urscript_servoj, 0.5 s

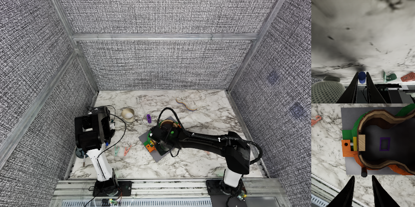R joints 63 105 78 -48 6 25, 193 35 83, 21 16 -96, 59 -81 0, 36. L joints 13 114 73 -68 -7 20, 263 385 21, -34 5 -94, -14 -99 0, 16. Camera -127 75 880, 64 -1 -77, -1 -100 0
servoj([1.0947, 1.8292, 1.3534, -0.8455, 0.1129, 0.4445]) # right
rq_move(155) # right
servoj([0.2223, 1.9960, 1.2808, -1.1878, -0.1240, 0.3409]) # left
rq_move(210) # left

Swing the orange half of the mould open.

servoj([1.0874, 1.8745, 1.2998, -0.7537, 0.1150, 0.4356]) # right
rq_move(154) # right
rq_move(255) # left
